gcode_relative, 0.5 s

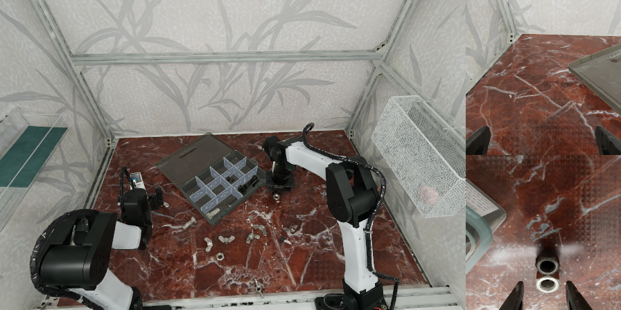R 386 -150 31, 2 1 -100, -11 -99 -1, 37. L 384 342 81, 90 27 -35, 27 -96 -7, 93. Camera -120 36 816, 67 -3 -74, -5 -100 0

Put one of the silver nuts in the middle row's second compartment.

T1 G91 G1 X-0.3 Y0.0 Z-0.7 A0.1 B0.1 C-0.1 S38.0
